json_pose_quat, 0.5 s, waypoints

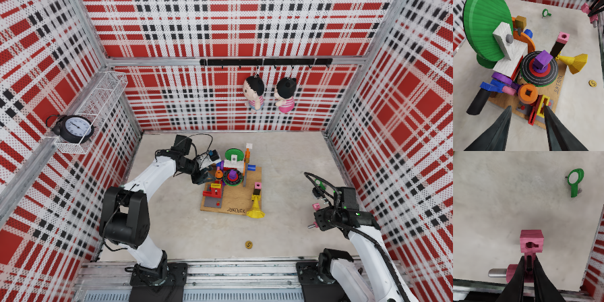R 184 -323 95, 42 -2 -91, 27 -95 14, 13. L 343 116 168, 18 -69 -70, -97 -26 0, 52. Camera -126 56 880, 64 0 -77, -1 -100 0
{"right": {"position": [0.184, -0.323, 0.095], "rotation": [0.041, 0.966, 0.147, 0.209], "gripper": 0.013}, "left": {"position": [0.343, 0.116, 0.168], "rotation": [0.235, 0.733, -0.561, 0.304], "gripper": 0.052}}

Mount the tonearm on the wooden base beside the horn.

{"right": {"position": [0.212, -0.272, 0.133], "rotation": [0.055, 0.878, 0.296, 0.371], "gripper": 0.000}, "left": {"rotation": [0.235, 0.733, -0.561, 0.305]}}
